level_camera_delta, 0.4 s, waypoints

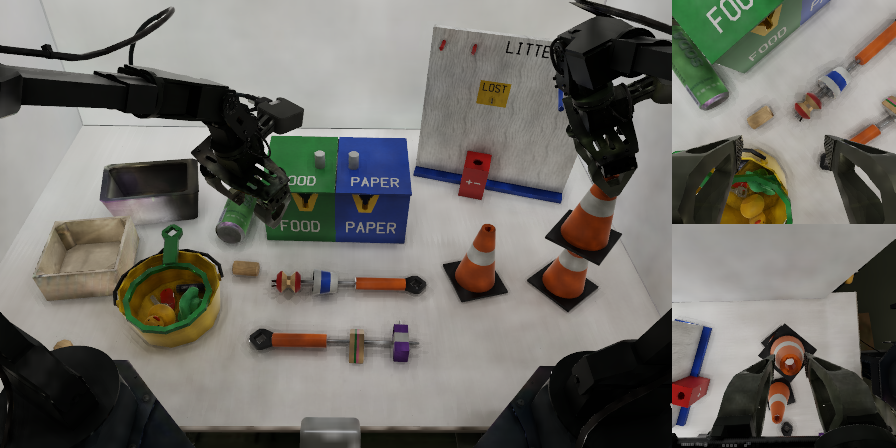R 371 455 548, 45 89 -4, -4 -2 -100, 32. L -120 516 559, 10 97 20, 75 6 -65, 66. Camera 697, 0 70 72, 100 0 0

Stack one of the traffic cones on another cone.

R512546513502506499495 L500500500500500500500
